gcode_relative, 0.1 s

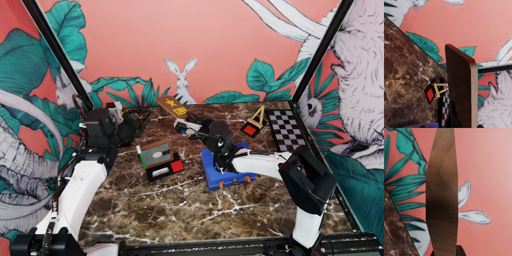R 443 44 256, 86 51 4, 25 -50 83, 8. L 401 190 303, 78 -58 -24, 1 -37 93, 40. Camera -86 54 827, 63 -3 -78, -6 -100 -1

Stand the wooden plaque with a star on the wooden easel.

T1 G91 G1 X2.1 Y5.3 Z-1.3 A-1.0 B-1.6 C0.1 S0.0
T2 G91 G1 X0.0 Y0.0 Z0.0 A0.0 B0.0 C0.0 S40.6
